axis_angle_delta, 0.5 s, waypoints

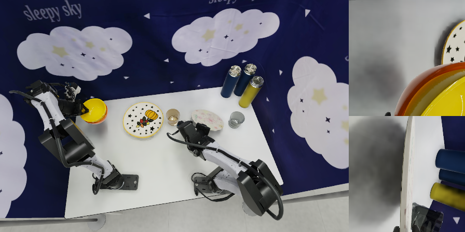R 259 -176 93, 75 -32 -58, 52 -26 81, 9. L 287 390 173, 37 -27 -89, 0 -96 29, 15. Camera -135 -46 937, 47 2 -88, 4 -100 0

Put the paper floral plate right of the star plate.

right position: -1.4 -0.3 -7.1; rotation: -0.67 0.75 -0.01 2.8; gripper: 0.8
left position: 0.0 0.0 0.0; rotation: 0.85 -0.52 -0.09 0.1; gripper: 1.1
